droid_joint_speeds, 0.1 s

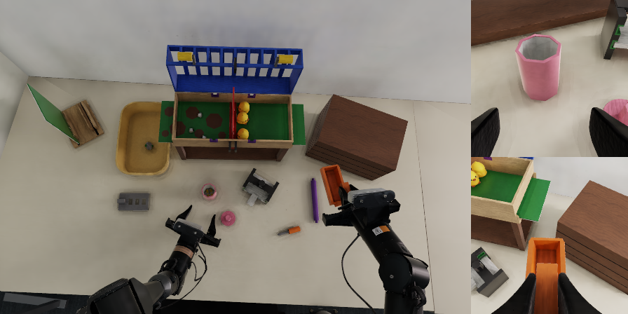R joints -10 65 -59 28 43 -36, 333 -277 297, 74 19 -64, 24 -97 0, 16. L joints -59 113 -25 -43 -54 8, 287 70 45, 82 -26 -51, -31 -95 -3, 69. Camera 195 -3 1002, 28 -2 -96, 5 -100 3

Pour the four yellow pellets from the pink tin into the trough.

[0.00, 0.00, 0.00, 0.00, 0.00, 0.00, 1.00, 0.08, 0.00, -0.04, 0.04, 0.05, -0.01, 0.29]
